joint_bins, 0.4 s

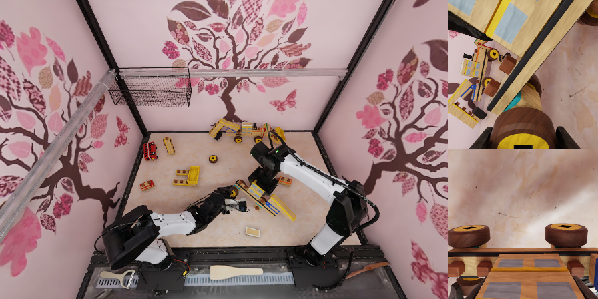R joints 35 97 84 -72 -10 77, 251 -96 153, -3 19 -98, -67 -73 -12, 63. L joints -55 81 25 32 -15 56, 252 19 113, 71 -57 -41, -56 -12 -82, 51. Camera -123 63 887, 63 -1 -77, -2 -100 0

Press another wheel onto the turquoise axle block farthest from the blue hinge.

128 128 128 128 128 128 137 128 130 128 130 128 128 104
